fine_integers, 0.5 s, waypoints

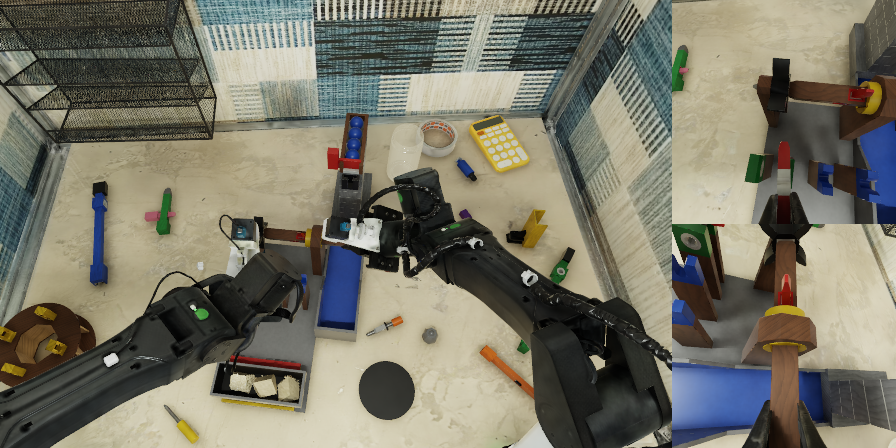R 383 -82 114, 34 67 -67, 94 -16 31, 18. L 305 77 142, 64 0 -77, -4 -100 -4, 9. Camera 19 -46 827, 49 -2 -87, -5 -100 -1
38307,-8190,11377,-19006,-18404,-11201,1775,30472,7675,14216,-29320,828,-10647,936

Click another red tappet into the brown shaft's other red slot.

38006,-8223,11173,-19329,-17172,-9265,0,31411,3380,15217,-30070,2395,-10415,0
